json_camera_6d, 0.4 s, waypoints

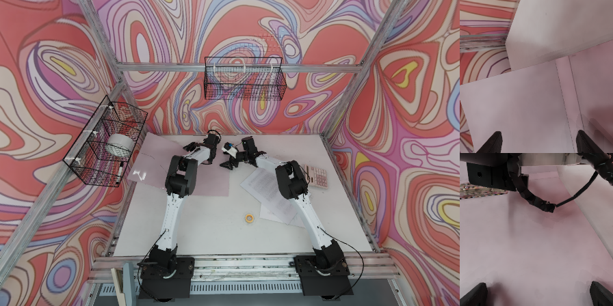R -38 34 1074, -89 12 44, 20 -76 62, 88. L -239 -4 1061, -78 -5 62, 39 74 55, 64. Camera 873, 1 -63 -78
{"right": {"position": [-0.038, 0.034, 1.074], "rotation": [-0.405, -0.643, -0.650, 0.202, -0.757, 0.622], "gripper": 0.088}, "left": {"position": [-0.239, -0.004, 1.061], "rotation": [0.484, -0.675, 0.556, 0.391, 0.736, 0.553], "gripper": 0.064}}

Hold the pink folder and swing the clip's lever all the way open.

{"right": {"position": [-0.032, 0.043, 1.085], "rotation": [-0.448, -0.672, -0.589, 0.238, -0.725, 0.646], "gripper": 0.088}, "left": {"position": [-0.219, 0.001, 1.054], "rotation": [0.474, -0.679, 0.561, 0.391, 0.733, 0.557], "gripper": 0.064}}
